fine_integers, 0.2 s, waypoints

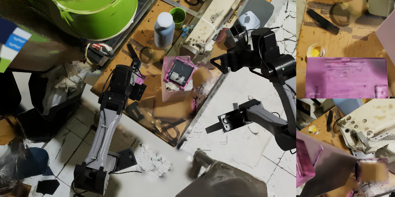R 225 -221 308, 52 45 -72, 23 -89 -39, 92. L 273 116 198, 40 -35 -85, -71 -70 -4, 86. Camera -18 150 1301, 18 -7 -98, -33 -94 0
22503,-22052,30771,-25533,-1412,-8106,9200,27271,11560,19795,26377,-11153,7754,8601

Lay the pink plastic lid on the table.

22511,-22056,30756,-25539,-1412,-8099,9200,27917,9481,14535,25087,-11257,8988,8258
